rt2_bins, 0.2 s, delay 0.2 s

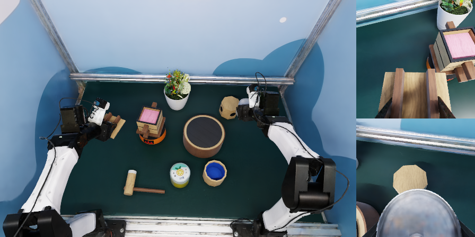R 485 -289 168, 76 13 -64, 18 -98 2, 73. L 359 293 204, 71 -26 -65, -35 -94 -1, 50. Camera -80 7 901, 56 1 -83, 3 -100 1

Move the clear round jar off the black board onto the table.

0 138 111 124 129 127 125 168 119 132 107 128 129 126 234
